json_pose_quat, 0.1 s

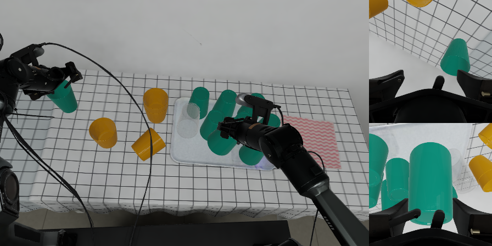R 314 -164 223, 53 16 -83, 7 97 23, 63. L 434 339 207, 53 -11 -84, -34 88 -33, 99. Camera 5 10 838, 45 -5 -89, 4 -100 8
{"right": {"position": [0.314, -0.164, 0.223], "rotation": [0.270, 0.063, 0.955, 0.101], "gripper": 0.063}, "left": {"position": [0.434, 0.339, 0.207], "rotation": [0.258, -0.212, 0.936, -0.116], "gripper": 0.099}}

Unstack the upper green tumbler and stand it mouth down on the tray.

{"right": {"position": [0.313, -0.177, 0.212], "rotation": [0.298, 0.013, 0.954, 0.020], "gripper": 0.022}, "left": {"position": [0.451, 0.377, 0.191], "rotation": [0.290, -0.177, 0.940, -0.017], "gripper": 0.100}}
